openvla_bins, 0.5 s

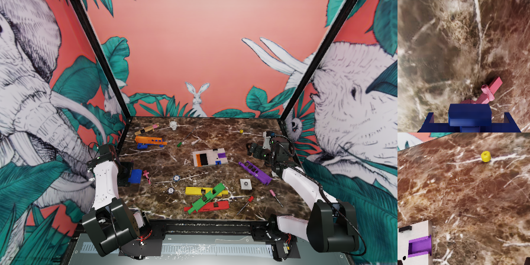R 301 82 868, -23 -24 94, 93 22 28, 91. L -343 218 794, 1 44 90, 0 -90 44, 64. Camera 874, 1 -64 -77

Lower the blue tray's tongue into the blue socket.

103 118 113 110 84 139 235 169 99 126 157 166 136 130
